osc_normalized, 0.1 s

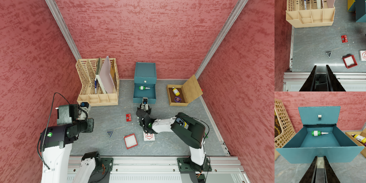R 391 -3 113, 98 -7 -16, -7 -100 0, 14. L 177 321 235, 50 0 -86, 0 -100 0, 26. Camera -47 59 799, 63 -1 -78, 0 -100 1

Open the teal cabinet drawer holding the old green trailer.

[0.000, 0.000, 0.000, 0.000, 0.000, 0.000, 0.84, 0.000, 0.000, 0.000, 0.000, 0.000, 0.000, 0.44]
